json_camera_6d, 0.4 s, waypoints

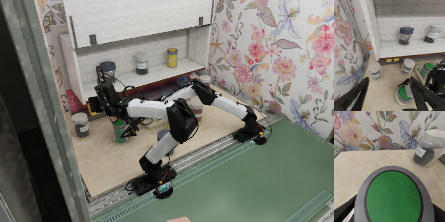R -244 106 1313, -80 59 -14, -49 -48 73, 85. L -295 -55 1161, -43 -26 87, 90 -24 37, 84. Camera 866, 0 -84 -54
{"right": {"position": [-0.244, 0.106, 1.313], "rotation": [-0.360, -0.649, -0.671, -0.485, -0.484, 0.728], "gripper": 0.085}, "left": {"position": [-0.295, -0.055, 1.161], "rotation": [-0.111, -0.937, -0.331, 0.898, -0.237, 0.371], "gripper": 0.084}}

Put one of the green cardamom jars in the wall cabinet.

{"right": {"position": [-0.245, 0.107, 1.319], "rotation": [-0.385, -0.656, -0.649, -0.453, -0.479, 0.752], "gripper": 0.047}, "left": {"position": [-0.295, -0.055, 1.162], "rotation": [-0.107, -0.937, -0.332, 0.902, -0.232, 0.364], "gripper": 0.085}}
